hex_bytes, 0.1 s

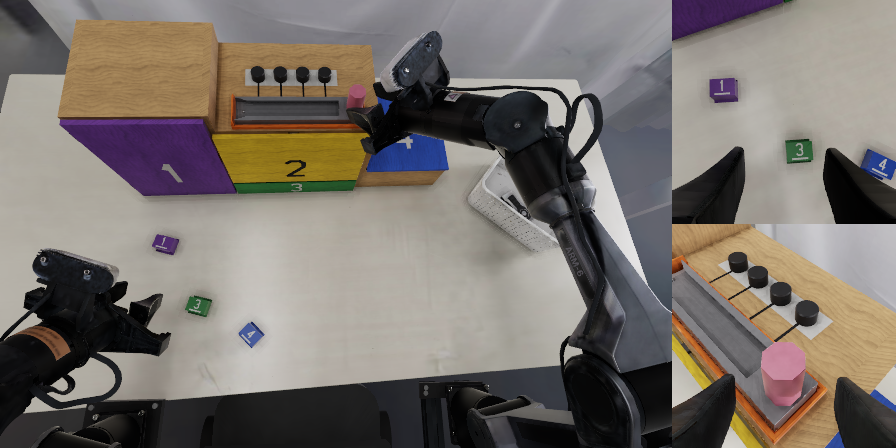R 87 428 323, -62 58 53, 66 1 75, 55. L -226 497 45, 16 87 47, 95 0 -32, 44. Camera 707, 8 95 30, 100 -9 0

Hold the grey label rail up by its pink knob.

8027F98468008008007058008008008008008008FD
